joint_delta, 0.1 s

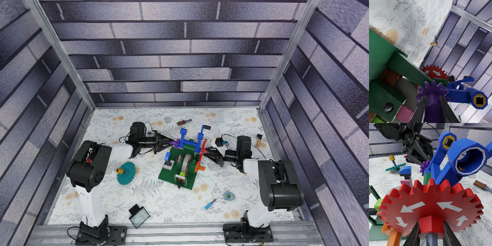R joints 0 94 34 21 -66 -36, 328 -157 127, 34 91 -26, 94 -35 0, 30. L joints -18 114 59 26 58 -91, 390 25 125, 16 -95 -26, 47 -16 87, 20. Camera -115 -36 903, 63 -1 -78, -2 -100 0

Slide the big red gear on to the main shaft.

R516509499542509529470 L500500500500500500480
